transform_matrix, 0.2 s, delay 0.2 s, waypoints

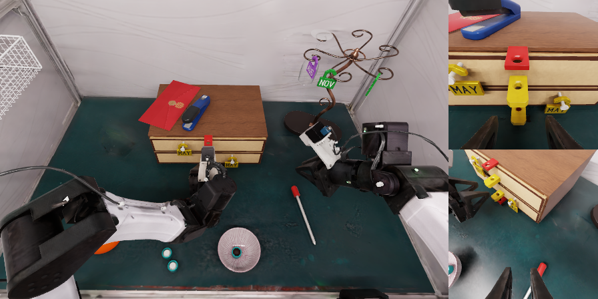R 297 -214 206, 54 51 -67, 69 -73 0, 19. L 363 20 105, 95 1 -31, 1 -100 0, 50. Camera -20 -4 688, 61 -3 -79, 0 -100 3
right matrix: 0.484 0.686 0.544 0.297 0.459 -0.728 0.510 -0.214 0.745 0.003 -0.667 0.206; gripper: 0.019
left matrix: 0.306 0.008 0.952 0.363 0.007 -1.000 0.006 0.020 0.952 0.005 -0.307 0.105; gripper: 0.050

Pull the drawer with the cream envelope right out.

right matrix: 0.484 0.687 0.542 0.296 0.456 -0.727 0.514 -0.214 0.747 -0.002 -0.665 0.206; gripper: 0.020
left matrix: 0.305 0.016 0.952 0.369 0.006 -1.000 0.015 0.020 0.952 0.001 -0.305 0.104
